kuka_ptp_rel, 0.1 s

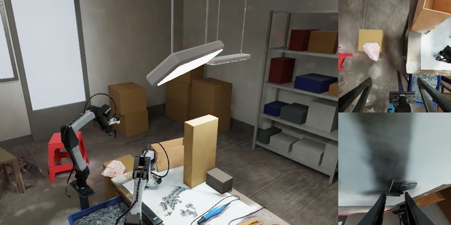R joints 42 146 130 -81 -18 94, 310 38 17, -29 15 -95, -78 -61 14, 39. L joints 12 77 97 -83 6 12, 276 354 296, 46 0 -89, -2 -100 -1, 93. Camera -526 -1172 1089, 62 70 -35, 75 -67 0

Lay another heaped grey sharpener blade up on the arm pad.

R: GRIP(39.1)
